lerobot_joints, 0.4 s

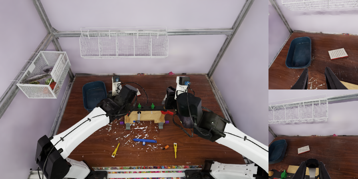R joints 55 65 70 -25 43 22, 289 -107 370, 96 15 -25, 12 -98 -14, 21. L joints -43 81 74 -37 -51 -29, 355 158 277, 85 26 -46, 23 -96 -13, 32. Camera -121 63 886, 63 -1 -78, -1 -100 0
{"right_j1.pos": 54.7, "right_j2.pos": 64.5, "right_j3.pos": 70.0, "right_j4.pos": -25.1, "right_j5.pos": 43.1, "right_j6.pos": 21.9, "right_grip.pos": 23, "left_j1.pos": -42.6, "left_j2.pos": 81.0, "left_j3.pos": 73.8, "left_j4.pos": -37.0, "left_j5.pos": -51.4, "left_j6.pos": -29.1, "left_grip.pos": 36}

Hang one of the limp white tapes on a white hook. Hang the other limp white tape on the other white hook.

{"right_j1.pos": 61.0, "right_j2.pos": 60.6, "right_j3.pos": 63.2, "right_j4.pos": -21.3, "right_j5.pos": 42.2, "right_j6.pos": 33.4, "right_grip.pos": 9, "left_j1.pos": -42.6, "left_j2.pos": 81.0, "left_j3.pos": 73.8, "left_j4.pos": -37.0, "left_j5.pos": -51.4, "left_j6.pos": -29.1, "left_grip.pos": 36}
